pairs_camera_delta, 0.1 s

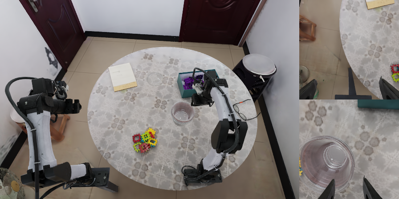R 270 26 939, -18 37 91, 97 -11 23, 40. L -387 40 777, 2 10 99, 100 -6 -1, 92. Camera 980, -2 -56 -83

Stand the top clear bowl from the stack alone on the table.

R: position x=+0 y=+8 z=+12 rotation rx=+0.1 ry=+0.1 rz=+0.1 grip=-1
